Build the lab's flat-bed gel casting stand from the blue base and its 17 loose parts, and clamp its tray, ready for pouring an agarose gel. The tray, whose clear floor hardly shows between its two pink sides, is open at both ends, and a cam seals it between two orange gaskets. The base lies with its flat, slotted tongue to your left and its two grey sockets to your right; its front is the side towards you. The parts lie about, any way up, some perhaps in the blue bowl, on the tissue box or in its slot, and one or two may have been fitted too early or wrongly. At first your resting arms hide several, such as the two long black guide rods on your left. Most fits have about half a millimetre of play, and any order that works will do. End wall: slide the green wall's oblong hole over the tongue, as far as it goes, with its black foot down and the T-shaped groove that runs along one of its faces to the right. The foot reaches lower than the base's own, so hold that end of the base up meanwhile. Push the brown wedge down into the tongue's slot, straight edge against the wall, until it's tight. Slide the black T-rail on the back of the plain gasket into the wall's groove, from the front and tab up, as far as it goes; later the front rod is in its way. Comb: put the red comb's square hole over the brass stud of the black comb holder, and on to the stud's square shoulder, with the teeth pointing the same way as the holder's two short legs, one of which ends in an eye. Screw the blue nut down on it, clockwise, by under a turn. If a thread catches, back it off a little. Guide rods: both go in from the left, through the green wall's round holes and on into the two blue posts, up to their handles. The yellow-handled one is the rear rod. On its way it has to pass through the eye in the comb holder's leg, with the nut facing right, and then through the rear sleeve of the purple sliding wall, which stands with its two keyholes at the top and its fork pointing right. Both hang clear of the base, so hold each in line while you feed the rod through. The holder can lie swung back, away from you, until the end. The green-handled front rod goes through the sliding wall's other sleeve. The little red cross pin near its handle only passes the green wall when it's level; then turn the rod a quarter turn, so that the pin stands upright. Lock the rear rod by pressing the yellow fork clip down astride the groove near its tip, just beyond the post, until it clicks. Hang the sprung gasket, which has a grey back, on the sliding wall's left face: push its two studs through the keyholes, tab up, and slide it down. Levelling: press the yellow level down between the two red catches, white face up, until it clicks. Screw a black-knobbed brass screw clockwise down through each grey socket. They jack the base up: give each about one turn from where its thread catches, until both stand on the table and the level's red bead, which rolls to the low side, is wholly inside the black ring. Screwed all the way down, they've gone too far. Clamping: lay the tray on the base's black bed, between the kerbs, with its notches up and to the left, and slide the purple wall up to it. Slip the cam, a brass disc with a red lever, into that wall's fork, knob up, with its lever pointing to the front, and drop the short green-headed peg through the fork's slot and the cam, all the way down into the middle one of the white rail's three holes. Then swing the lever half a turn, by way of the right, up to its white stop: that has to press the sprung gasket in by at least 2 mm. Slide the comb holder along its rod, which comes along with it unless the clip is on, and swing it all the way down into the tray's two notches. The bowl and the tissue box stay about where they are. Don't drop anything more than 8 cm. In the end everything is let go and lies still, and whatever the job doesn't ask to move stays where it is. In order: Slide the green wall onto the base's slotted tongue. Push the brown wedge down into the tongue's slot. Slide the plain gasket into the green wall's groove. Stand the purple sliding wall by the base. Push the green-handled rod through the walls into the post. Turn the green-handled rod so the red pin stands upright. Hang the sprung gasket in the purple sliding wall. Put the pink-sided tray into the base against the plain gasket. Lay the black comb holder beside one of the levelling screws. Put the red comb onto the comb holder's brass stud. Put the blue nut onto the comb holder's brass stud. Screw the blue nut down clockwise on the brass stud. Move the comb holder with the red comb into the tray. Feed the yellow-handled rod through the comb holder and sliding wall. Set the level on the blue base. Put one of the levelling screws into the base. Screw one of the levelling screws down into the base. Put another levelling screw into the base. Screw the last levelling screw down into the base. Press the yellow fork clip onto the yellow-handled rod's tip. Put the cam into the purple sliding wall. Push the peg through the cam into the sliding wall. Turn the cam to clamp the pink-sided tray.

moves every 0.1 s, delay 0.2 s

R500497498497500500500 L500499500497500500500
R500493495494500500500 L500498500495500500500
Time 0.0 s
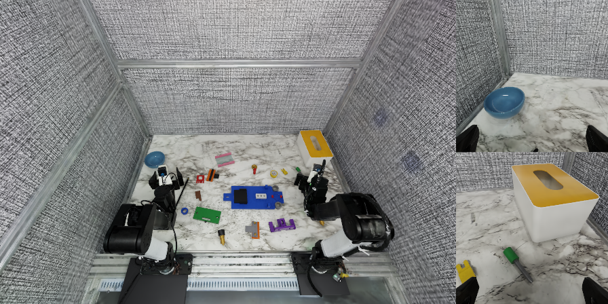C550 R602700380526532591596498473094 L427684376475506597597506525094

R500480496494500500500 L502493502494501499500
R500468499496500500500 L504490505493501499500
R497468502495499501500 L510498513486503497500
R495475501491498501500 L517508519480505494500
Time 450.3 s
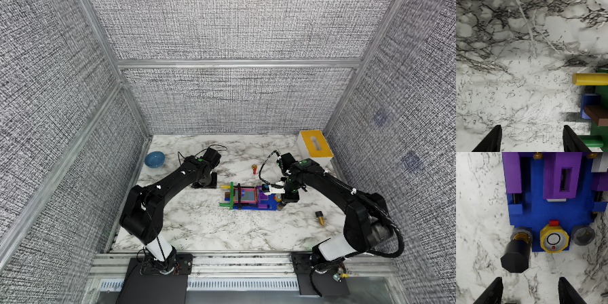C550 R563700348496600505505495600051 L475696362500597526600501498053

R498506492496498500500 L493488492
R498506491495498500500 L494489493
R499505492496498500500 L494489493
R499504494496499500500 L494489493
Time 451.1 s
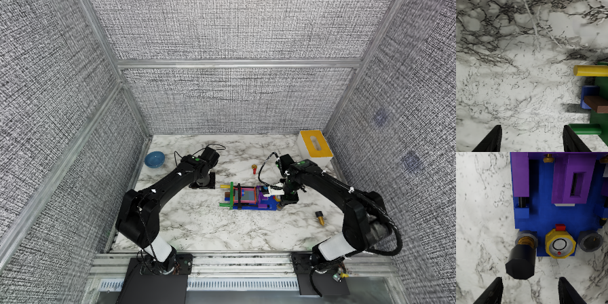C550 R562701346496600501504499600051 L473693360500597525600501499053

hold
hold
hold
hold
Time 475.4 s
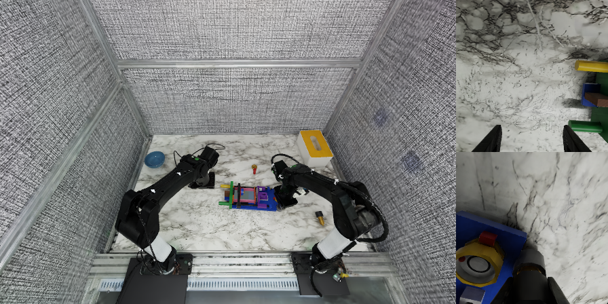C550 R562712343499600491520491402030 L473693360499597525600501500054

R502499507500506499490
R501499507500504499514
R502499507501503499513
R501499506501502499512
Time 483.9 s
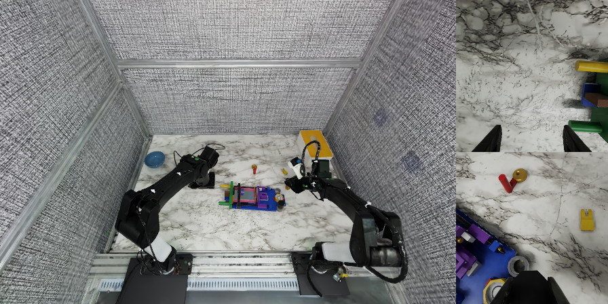C550 R568699369451567555582515555030 L473693360499597525600501500054

R486499508519493503490
R491502506511495501490
R492495507510496500490
R493494505508497500490
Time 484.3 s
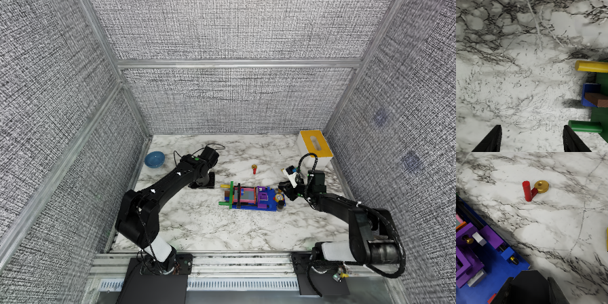C550 R564704368444558559578512562030 L473693360499597525600501500054

R494492504507497500490
R494491504506497500490
R494491504506497500490
R494491504506497500490
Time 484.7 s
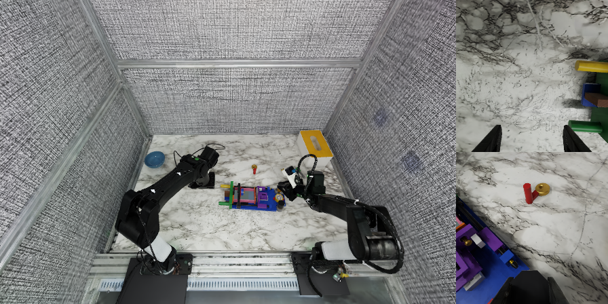C550 R563705368443557559577511563030 L473693360499597525600501500054

R495491504506498500490
R496491504506498500490
R498492504505499500490
R499493504504499500490
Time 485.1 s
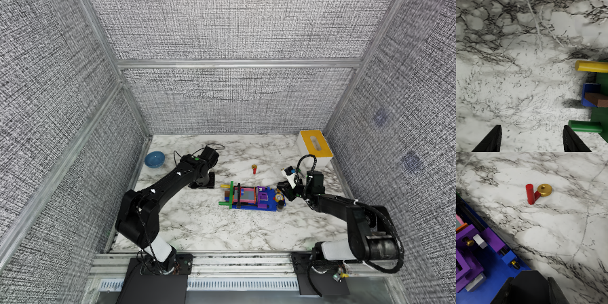C550 R562705368443556560576510564030 L473693360499597525600501500054

R499495502503499500490
R499496501
R499497501
R499498500
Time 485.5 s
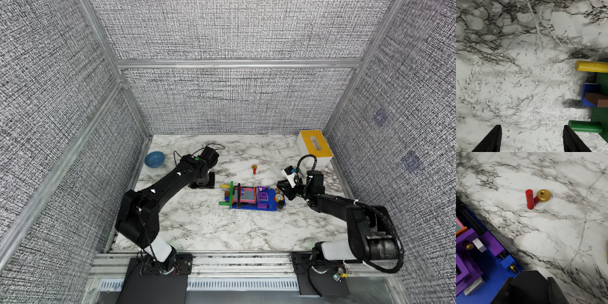C550 R562704369443555561576508565030 L473693360499597525600501500054

R499498500
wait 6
R501500502501501502490
R501499504503501504490
R502503502502501504490
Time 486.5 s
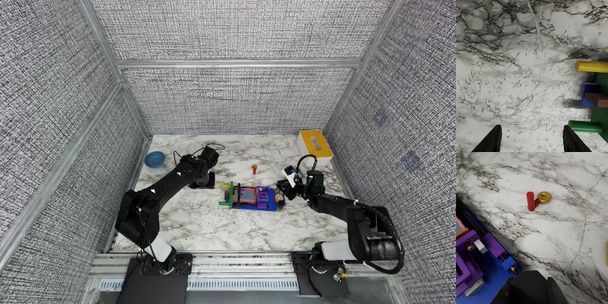C550 R562703369442554561575507565030 L473693360499597525600501500054

R503509499499501504490
R503511499497501503490
R504510499497502502490
R504508500498502501490
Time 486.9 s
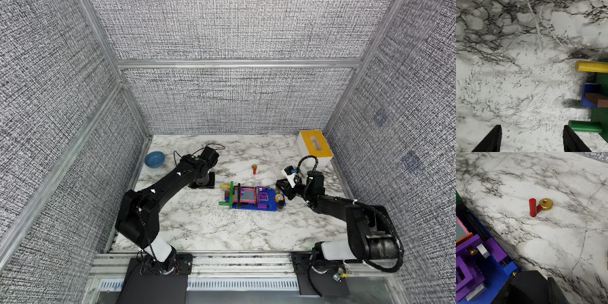C550 R561703369439550562574507567030 L473693360499597525600501500054

R504507500497503501490
R504508499497502501490
R505510498497502501490
R504510498498502501490
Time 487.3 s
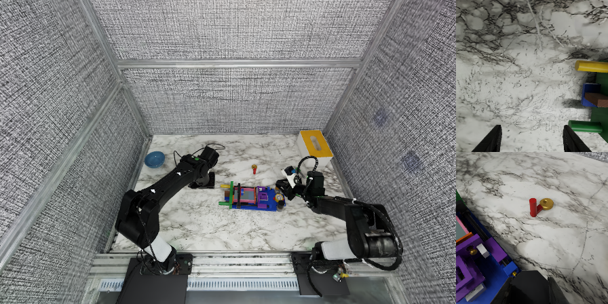C550 R561703369439550562574507567030 L473693360499597525600501500054

R503508498
R501504500
R501503501
R501504501
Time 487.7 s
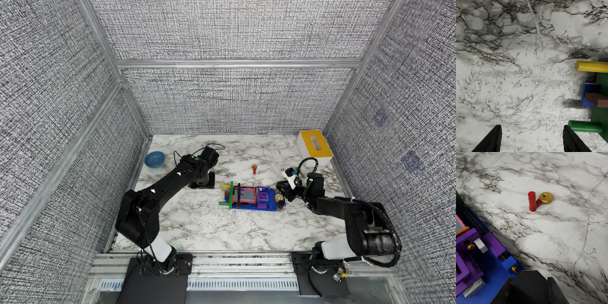C550 R562705368440550562575509566030 L473693360499597525600501500054

R501505500
R501506499
R501506499
R501506499
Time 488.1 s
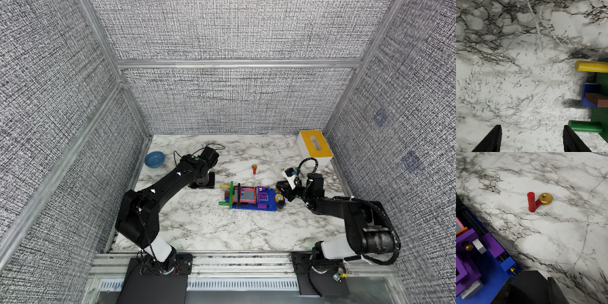C550 R562706369440550562575508566030 L473693360499597525600501500054

R500506499
R500505499
R500505499
R501505499
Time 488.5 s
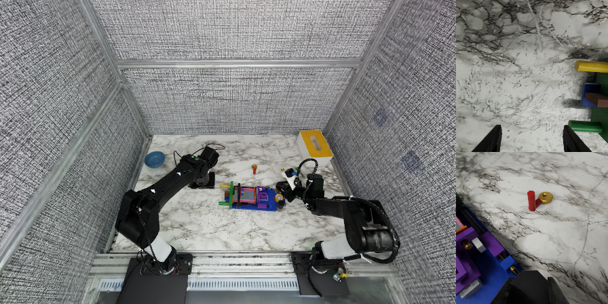C550 R562706369440549563575508566030 L473693360499597525600501500054

R501505499
R501505499
R501505499
R502505499497501499490
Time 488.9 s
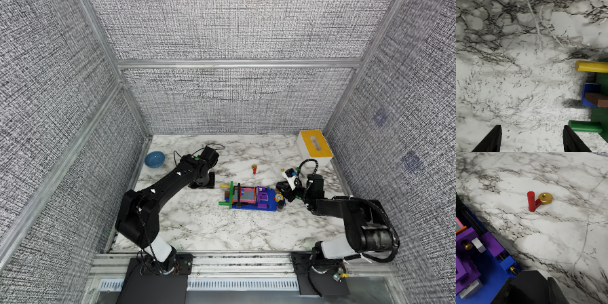C550 R562706369439549563575509566030 L473693360499597525600501500054

R502505499497501499490
R502505499497501499490
R502505499497501499490
R502505499497501499490
R501505499497501499490
R501504499
R501504498
R501504498
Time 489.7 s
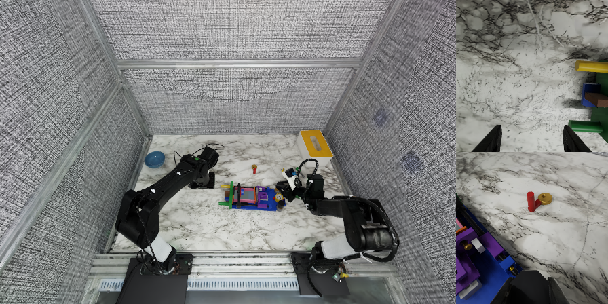C550 R562706369439549563575509566030 L473693360499597525600501500054

R499502499497500499490
R497500500497499498490
R498500500
R499500500499500499490
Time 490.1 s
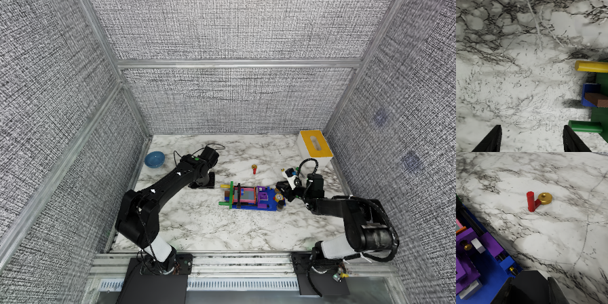C550 R562706369439550562575510565030 L473693360499597525600501500054

R500500499
R501500499
hold
R501501498
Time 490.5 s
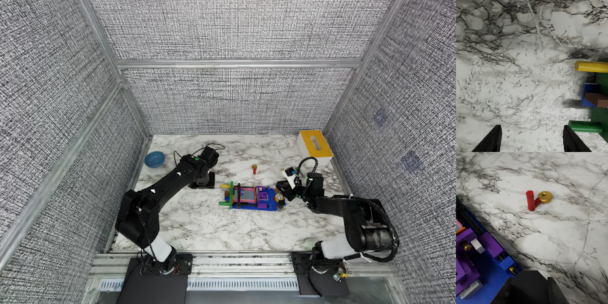C550 R562706369439550562575510565030 L473693360499597525600501500054

R502501498
R502501498
R502501498
R501501498
R501502498
R501502498
R500503498
R498503498
R498504498
R498504498
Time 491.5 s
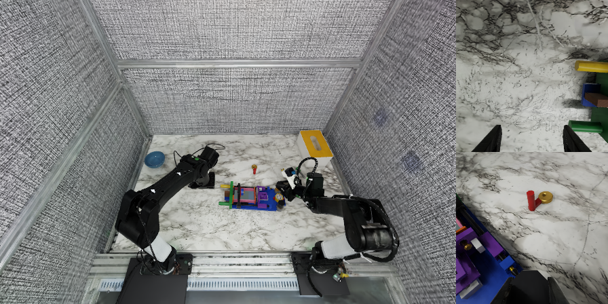C550 R562706369439550562575509566030 L473693360499597525600501500054

R499504499
R499504499
R499504499
R499504499
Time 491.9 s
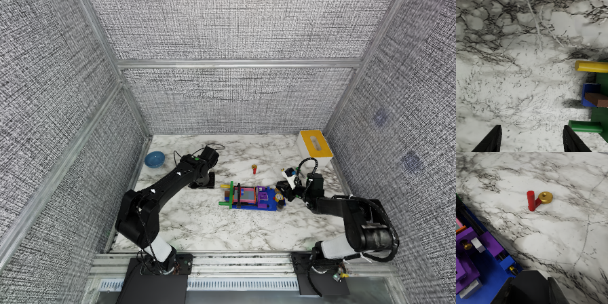C550 R562706369439550562575509566030 L473693360499597525600501500054

R499504499
R499504499
R499504499
R499504499
R499504499
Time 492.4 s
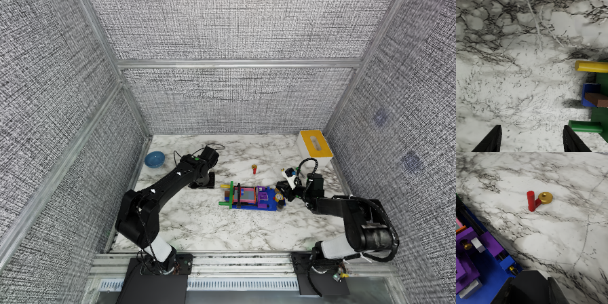C550 R562706369439549562575509566030 L473693360499597525600501500054

R499504499
R499504499
R499504499
R499504499
R499504499
R499504499
R500501500500500500490
R502498501502501501490
R502499501
R502500501500501500490
R502500502
R502500502
R502501502
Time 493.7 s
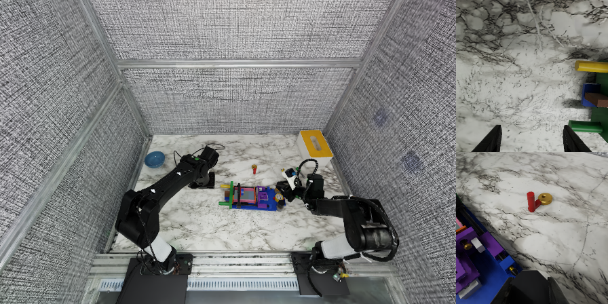C550 R562706369439549563575508566030 L473693360499597525600501500054

R502501503
R503501503
R503501503
R503501503
R502501503
R502502503
R502502503
R501503502
R501504502
R501504501
R500505499499500500490
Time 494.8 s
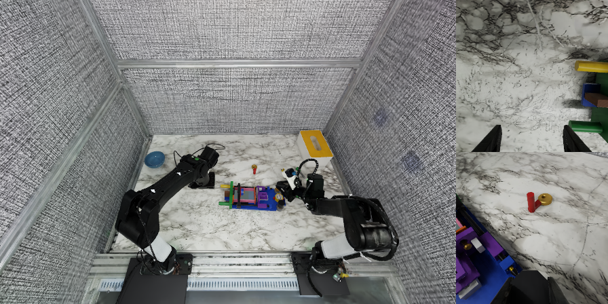C550 R562706369439548563575508566030 L473693360499597525600501500054

R500505499
R500505499
R500505498
R500505498
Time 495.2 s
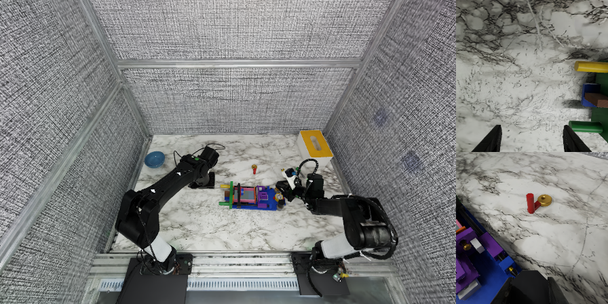C550 R562706370439548563574507566030 L473693360499597525600501500054

R500505498
R500505498
R500505498
R500505498
R500505498
R500505498
R500505498
R500505498
R500505498
R500505498
R500505498
R500503499497500499490
R500501501496500498490
R500500501497500498490
R501500501
R502500501
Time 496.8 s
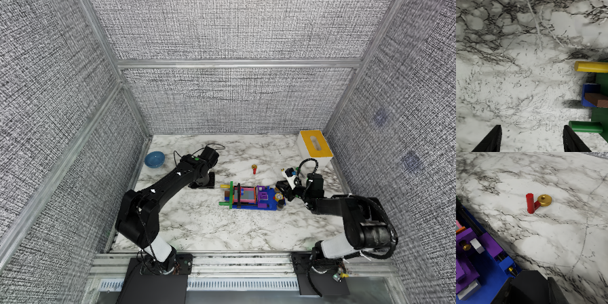C550 R562706370439549562574509566030 L473693360499597525600501500054

R502501501
R503501500
R503501500
R503501500
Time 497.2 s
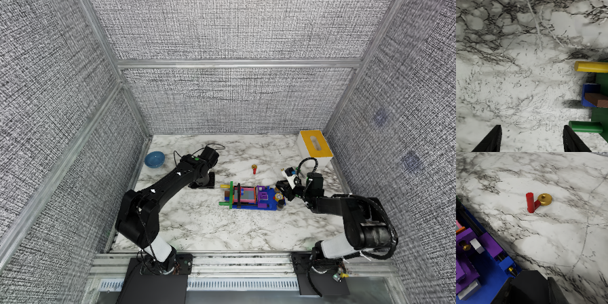C550 R562706370439549562574509566030 L473693360499597525600501500054

R503501500
R504501500
R504501500
R503502500
R502502500500501499490
R501503500
R501503500
R500504500
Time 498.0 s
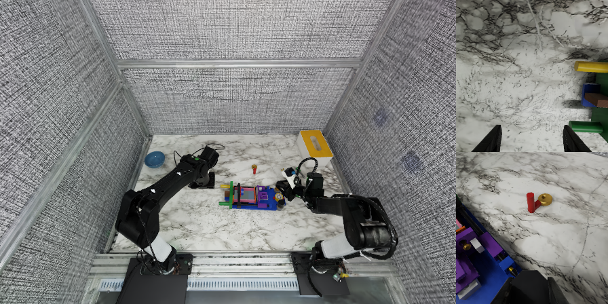C550 R562706370439549562574508567030 L473693360499597525600501500054

R500504500499501499490
R500504500
R500504500
R500504500
R500504500
R500504500
R500504500
R500504500
R500504500
R500504500
R500504500
R501504500
R501504500
R500504500
R500504500
R500504500
R500502500498500499490
R499500500
R500500500
R501500501
hold
R502500500
R502500500
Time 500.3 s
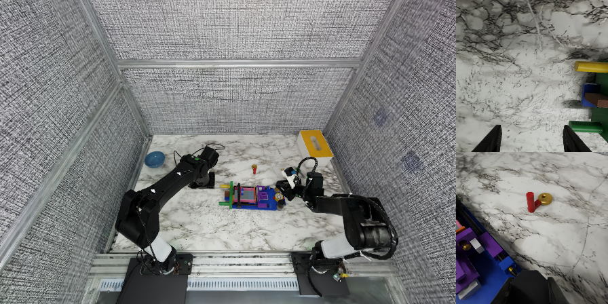C550 R562706370439550561574509567030 L473693360499597525600501500054

R502501499
R503501499
R503501499
R503501499
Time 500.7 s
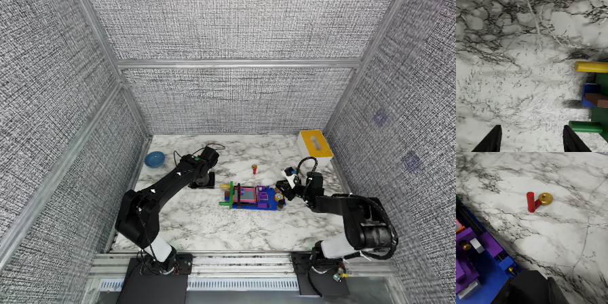C550 R562706370439550561574508567030 L473693360499597525600501500054

R502501498
R502502499
R502502499
R501503499
R500503499
R499504499
R500504499
R500504499
R500504499
R500504499
R500504499
R500504499
R500504499
R500504499
R500504499
R500504499
R500504499
R500504499
R500504499
R500504499
R500504499
R500504499
R501498500
R502492502500501500490
R502492501
R501491502
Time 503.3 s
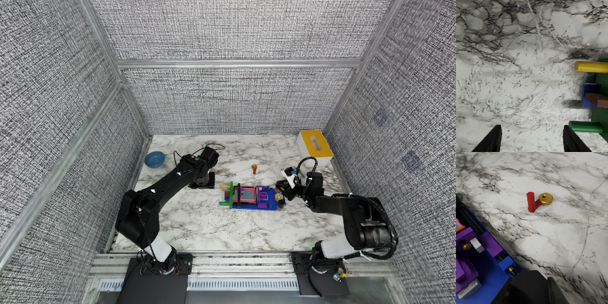C550 R562706370439551561574508567030 L473693360499597525600501500054

R501491502
R500489503503499501490
R500489503504499501490
R500489503504499501490
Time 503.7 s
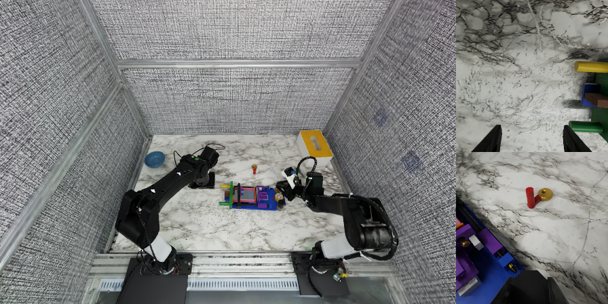C550 R562707370440552560574510566030 L473693360499597525600501500054

R499489503504499501490
R499489503504499501490
R499490504504499501490
R499490505504499501490
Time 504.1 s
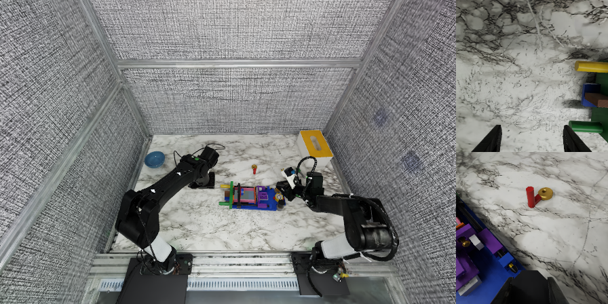C550 R562707369440553560574510566030 L473693360499597525600501500054

R499490505504499501490
R499491505504499501490
R499491505504499501490
R499492505504499501490
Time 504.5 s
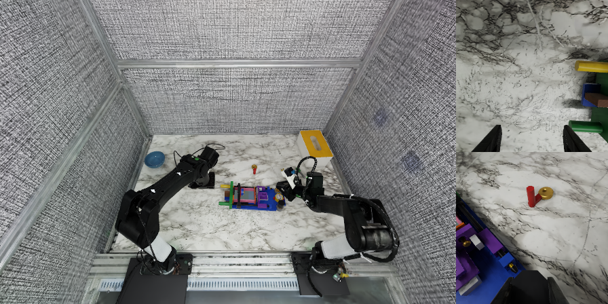C550 R562707369440553560574510566030 L473693360499597525600501500054

R499494504503499501490
R498495502
R498497501
R498498501
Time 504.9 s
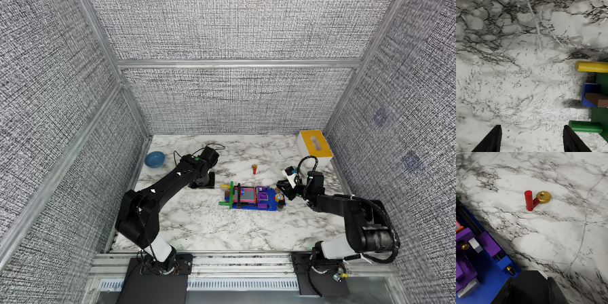C550 R563705370440551561575508566030 L473693360499597525600501500054

R498499500
hold
hold
hold
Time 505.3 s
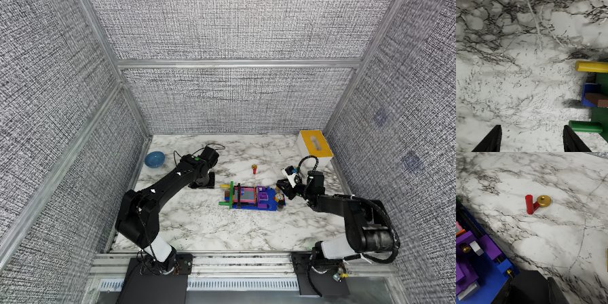C550 R562704370439550562574508567030 L473693360499597525600501500054

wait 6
R500500499501500502490
R499498499503500503490
R499500497502500504490
R500506493500501503490
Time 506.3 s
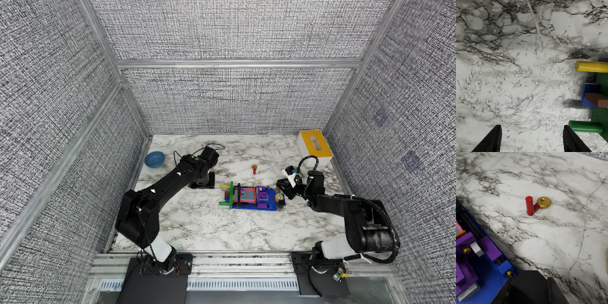C550 R562703371438548563574506567030 L473693360499597525600501500054

R501508493498501502490
R502508495
R502506496
R502506496
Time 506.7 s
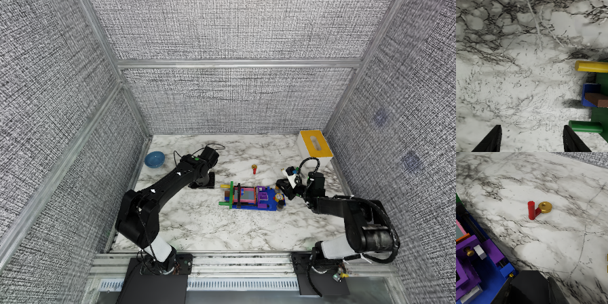C550 R561703370437546563573507568030 L473693360499597525600501500054

R501506496
R501507496
R501506496
R501505497
R501502499
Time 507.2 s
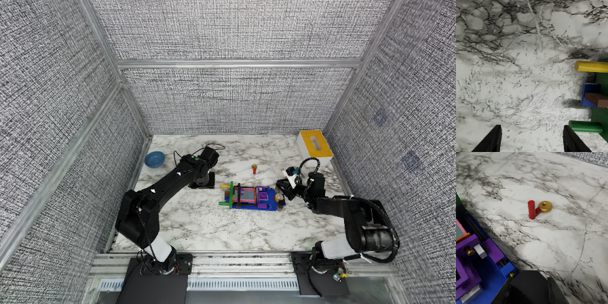C550 R562704370437546563574508567030 L473693360499597525600501500054

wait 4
R500502499
R499503499498500499490
R499502499
R499500500
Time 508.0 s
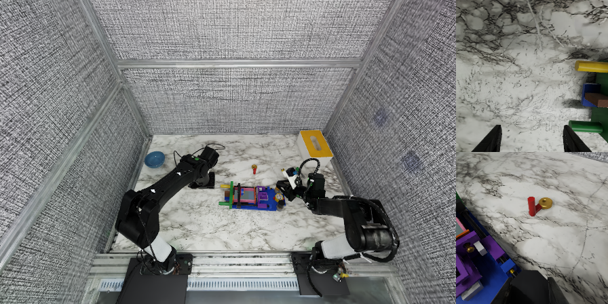C550 R562705369438547563574509567030 L473693360499597525600501500054

hold
hold
hold
R500498501
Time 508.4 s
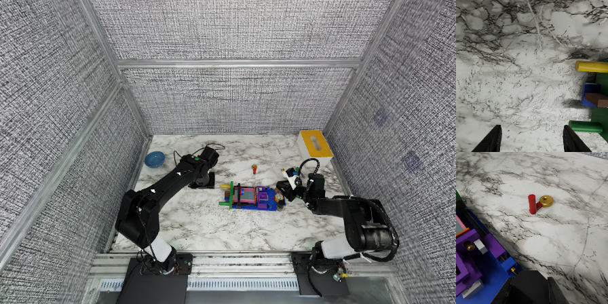C550 R562705369438547562574510567030 L473693360499597525600501500054

R501498501501500499490
R502498501
R501498502
R500498502
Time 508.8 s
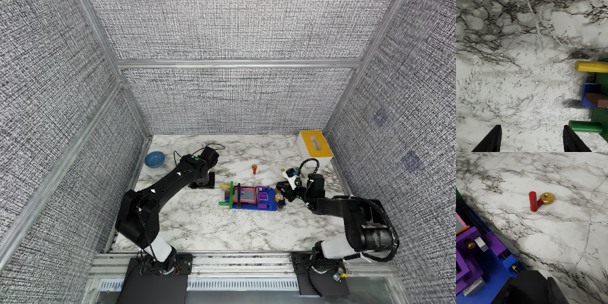C550 R562706368438548561574511567030 L473693360499597525600501500054

R500499501
R501500502
R501501502
R500502501
R500503501
R500504501
R500505500
R500506499
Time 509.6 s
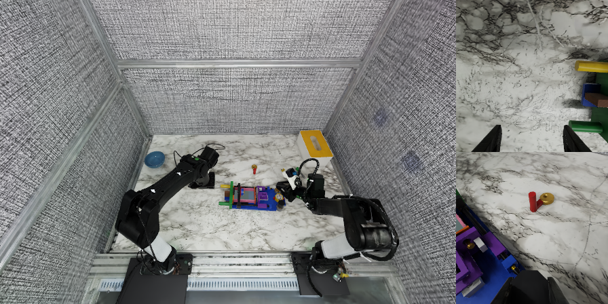C550 R562706369438548562574510567030 L473693360499597525600501500054

R500506498
R500506498
R500506498
R501506498
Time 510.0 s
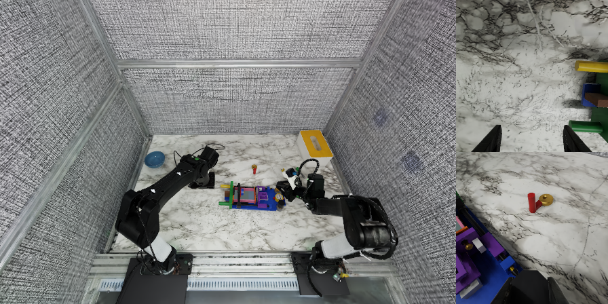C550 R562706369438547562574509567030 L473693360499597525600501500054

R501506498
R500506498
R500506497
R501506497
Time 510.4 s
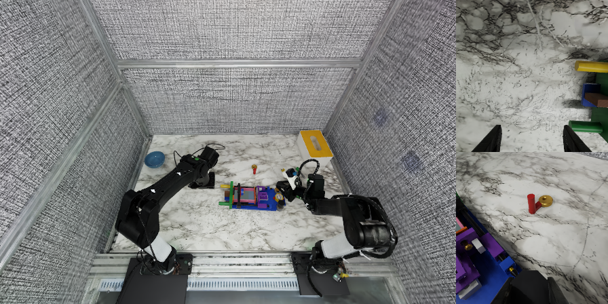C550 R562706369437546563574508567030 L473693360499597525600501500054

R501506497
R501506497497500499490
R501506497497500499490
R501505497497501499490
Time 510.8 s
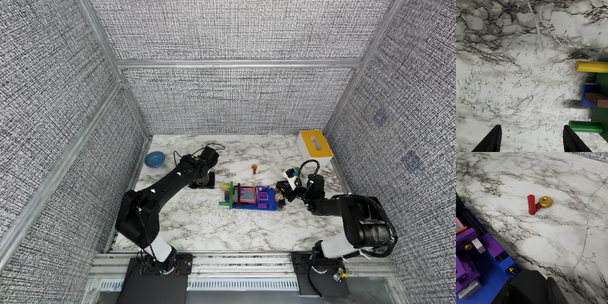C550 R562706369437546563574508567030 L473693360499597525600501500054

R501505498497501499490
R500504499494500499490
R498502500492499498490
R498502500494499499490
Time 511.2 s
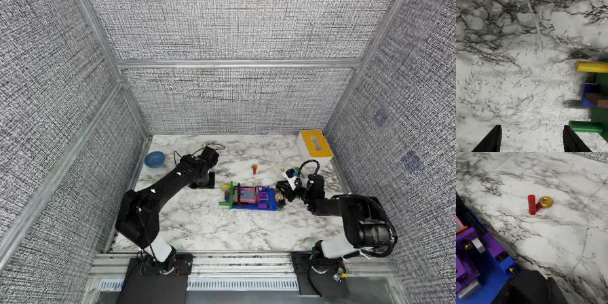C550 R562706369437546563573507568030 L473693360499597525600501500054

R499501499497500499490
hold
R500501498
R500501498
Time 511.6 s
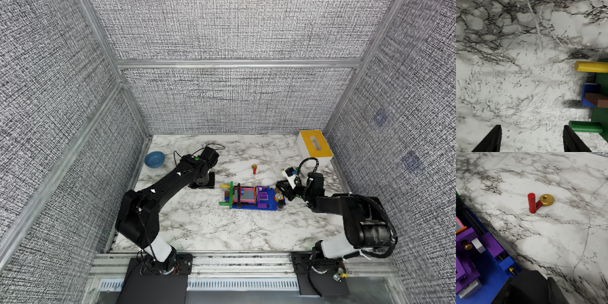C550 R562706370437548561573509568030 L473693360499597525600501500054

R501502497
R501502497
R501502497
R501502497
R501502497
R502503497
R501502498
R501503498
R500504498
R500504498
R499505499
R500505499
R500505499
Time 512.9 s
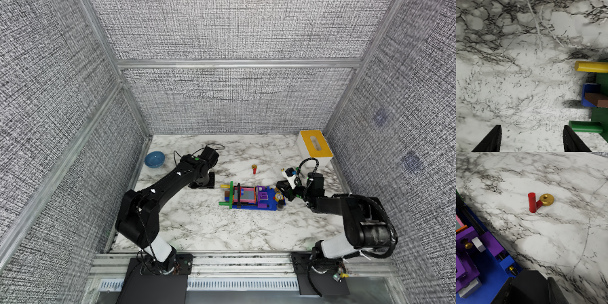C550 R562706370437548561573509568030 L473693360499597525600501500054

R499505499
R500505499
R500505499
R500505499
R499504499
